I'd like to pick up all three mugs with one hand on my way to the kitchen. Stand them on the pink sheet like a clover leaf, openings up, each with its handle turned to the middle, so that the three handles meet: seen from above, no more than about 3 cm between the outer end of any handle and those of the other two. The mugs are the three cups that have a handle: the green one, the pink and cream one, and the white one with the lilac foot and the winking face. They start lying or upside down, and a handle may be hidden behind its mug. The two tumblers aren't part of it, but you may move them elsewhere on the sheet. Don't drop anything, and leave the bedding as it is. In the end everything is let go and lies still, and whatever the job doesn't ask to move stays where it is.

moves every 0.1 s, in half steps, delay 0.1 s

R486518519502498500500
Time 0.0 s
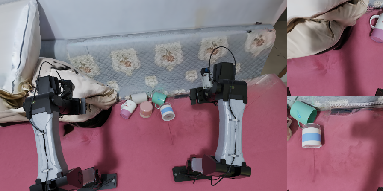C555 R561651351494587549599501510092 L417653339497589546600498509092

R469536537504496499500
R457548548
R448550537504498499500
R447552529
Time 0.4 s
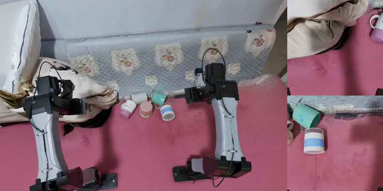C555 R557656357492586550599501514092 L417653339497589546600498509092

R445554521504502499500
R465528509506504499500
R464524503508504500500
R456526505513504502500
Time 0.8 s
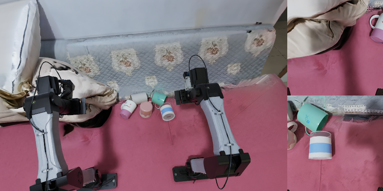C555 R548668362491586550599500517092 L417653339497589546600498509092

R442538504511500502500
R463528497506502501500
R462528495506504501500
R455528499513504502500
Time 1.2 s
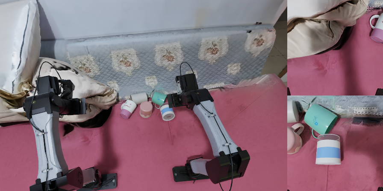C555 R540675363490585553598500519092 L417653339497589546600498509092

R440538496513502504500
R462526493509504502500
R464524491509504504500
R454526495513502505500
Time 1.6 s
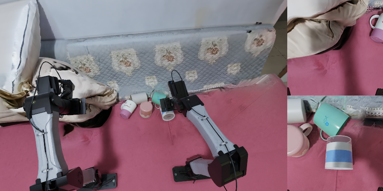C555 R531683363488582556598500520092 L417653339497589546600498509092

R441538489514500507500
R461526489509502504500
R463524489511504506500
R452524493516502507500
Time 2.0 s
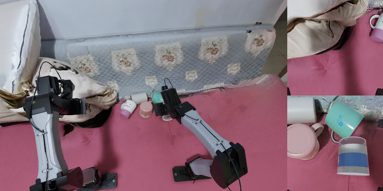C555 R523690362485580558597501523092 L417653339497589546600498509092

R440536488516500509500
R461524489509502506500
R462528493509502506500
R453532501512502508500
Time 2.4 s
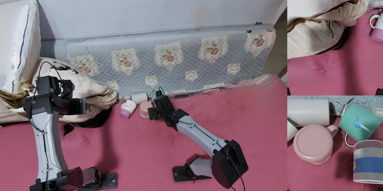C555 R514695361480574564597504526092 L417653339497589546600498509092

R447544498509500506500
R469538496
R479530506502504502500
R483522518505504503500
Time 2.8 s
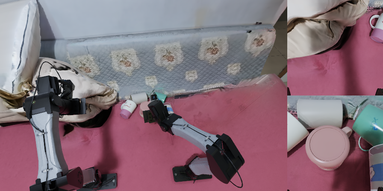C555 R507701360476571567596506528092 L417653339497589546600498509092

R482524520
R486526513502502500500
R486520513
R488514511
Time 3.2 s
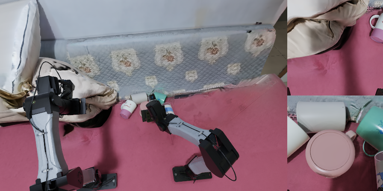C555 R504705364476569568596507527092 L417653339497589546600498509092

R489514508502500502500
R488510511
R489512508
R491514508
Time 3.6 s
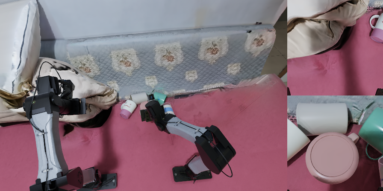C555 R502707366475568569596508527092 L417653339497589546600498509092

R493508506
R495502503
R494498501
R495498503
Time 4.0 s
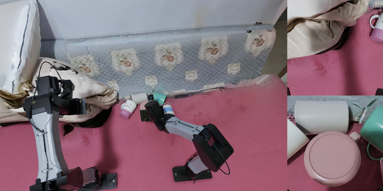C555 R502709366475568569596507527092 L417653339497589546600498509092

R495498503
R494498501
R496498501
R496498501
hold
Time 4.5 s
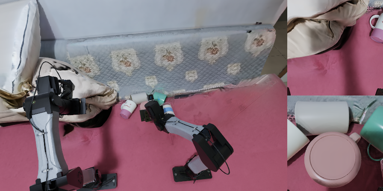C555 R502709366475568569596507527092 L417653339497589546600498509092

hold
hold
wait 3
R493514518502500502500
R487530535
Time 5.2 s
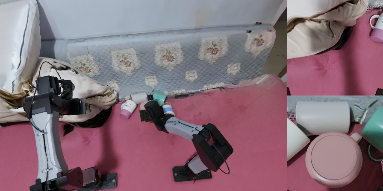C555 R501709367475567570596508527092 L417653339497589546600498509092

R493532528
R497526525500498500500
R490506533505496505500
R491512535
